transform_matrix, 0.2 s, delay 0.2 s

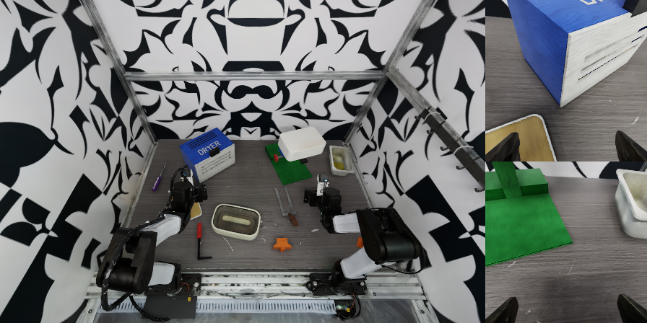R 377 -300 56, 87 -6 -49, -3 -100 8, 95. L 375 264 98, 87 -4 -49, 1 -100 10, 88. Camera -115 53 894, 62 -1 -78, 0 -100 0
right matrix: 0.491 -0.030 0.871 0.377 0.054 -0.996 -0.065 -0.300 0.870 0.079 -0.487 0.056; gripper: 0.095
left matrix: 0.489 0.006 0.872 0.375 0.088 -0.995 -0.043 0.264 0.868 0.097 -0.487 0.098; gripper: 0.088

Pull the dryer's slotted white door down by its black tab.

left matrix: 0.607 0.397 0.689 0.394 0.292 -0.917 0.271 0.230 0.739 0.037 -0.672 0.146; gripper: 0.078
